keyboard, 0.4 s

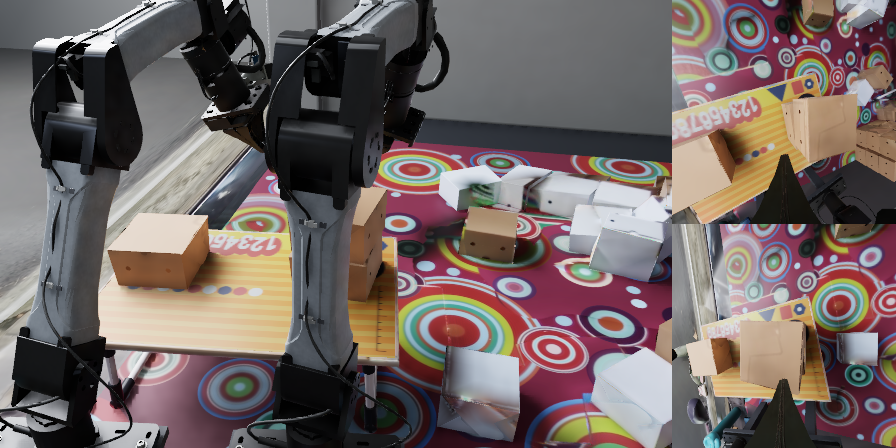R 57 343 789, -13 91 39, 92 25 -28, 0. L -120 353 862, 40 90 17, 86 -31 -40, 0. Camera 579, 0 50 86, 100 0 0

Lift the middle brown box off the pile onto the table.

R> d12 f14 s2 k2 j1 L> d22 f14 s3 k2 e1 j1
